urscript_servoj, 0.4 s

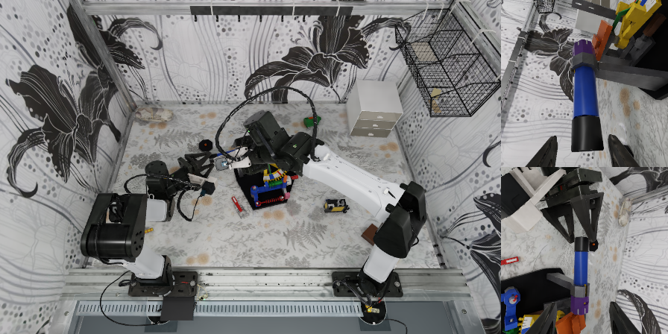R joints 50 102 96 -38 -3 -65, 311 80 250, 42 58 -70, 75 22 63, 50. L joints -1 92 22 60 46 82, 353 183 152, 68 -72 -13, -26 -7 -96, 45. Camera -125 39 903, 52 1 -86, 0 -100 -1
servoj([0.8707, 1.7821, 1.6686, -0.6668, -0.0583, -1.1276]) # right
rq_move(117) # right
servoj([-0.0166, 1.5984, 0.3804, 1.0414, 0.8024, 1.4264]) # left
rq_move(130) # left

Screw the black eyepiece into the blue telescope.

rq_move(115) # right
servoj([0.0313, 1.5368, 0.3436, 0.9987, 0.8494, 1.4422]) # left
rq_move(126) # left
